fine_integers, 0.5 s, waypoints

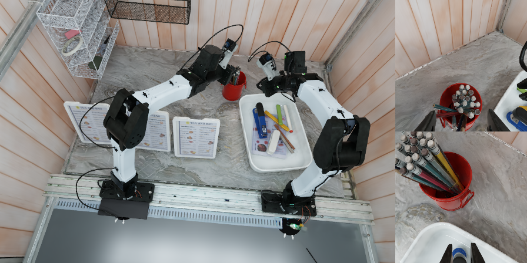R 434 -179 169, 52 43 -74, 63 -78 -1, 18. L 454 -46 236, 72 -55 -42, -61 -79 0, 49. Camera -188 38 921, 46 2 -89, 8 -100 2
43413,-17947,16925,-25676,-9023,-9891,1828,45432,-4575,23649,22621,-7766,14456,4946

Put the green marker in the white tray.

done
